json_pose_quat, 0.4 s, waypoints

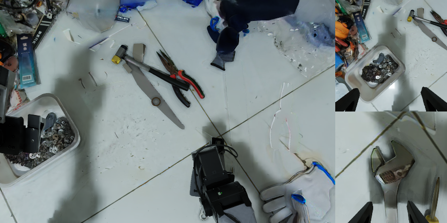R 225 -137 30, 21 0 -98, -1 -100 0, 51. L 280 273 299, 46 0 -89, -2 -100 -1, 92. Camera 188 -31 887, 24 3 -97, 12 -99 0
{"right": {"position": [0.225, -0.137, 0.030], "rotation": [0.001, -0.994, 0.004, -0.106], "gripper": 0.051}, "left": {"position": [0.280, 0.273, 0.299], "rotation": [0.004, -0.971, 0.010, -0.237], "gripper": 0.092}}

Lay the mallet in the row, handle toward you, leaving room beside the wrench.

{"right": {"position": [0.265, -0.110, 0.116], "rotation": [0.009, -0.988, -0.079, -0.133]}}
